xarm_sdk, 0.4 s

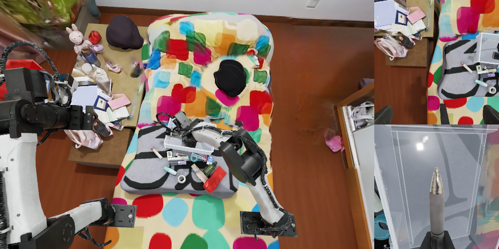R 363 11 99, 23 4 -97, 97 -12 23, 11. L 276 352 478, 45 -1 -89, -1 -100 0, 94. Camera 26 17 1016, 41 1 -91, 5 -100 1
right.set_servo_cartesian([363.1, 10.6, 99.4, 166.9, -3.9, 84.1])
right.set_gripper_position(96)
left.set_servo_cartesian([276.2, 352.4, 477.6, 179.8, -27.0, -0.2])
left.set_gripper_position(850)

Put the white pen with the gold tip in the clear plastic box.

right.set_servo_cartesian([442.5, -0.6, 51.0, 157.7, -1.3, 83.6])
right.set_gripper_position(0)
left.set_servo_cartesian([276.1, 352.3, 477.7, 179.8, -27.0, -0.2])
